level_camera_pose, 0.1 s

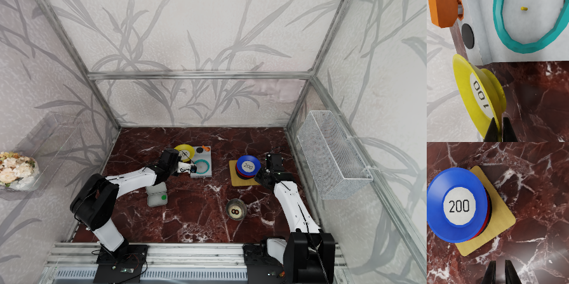R 228 784 402, 1 88 47, 82 27 -51, 12. L -189 817 524, 14 68 71, -17 73 -66, 3. Camera 905, -1 78 63, 100 1 0
R557696350501588547582527449012 L453704381514568571483573434003

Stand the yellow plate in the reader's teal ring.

L458702378511567573486574434000
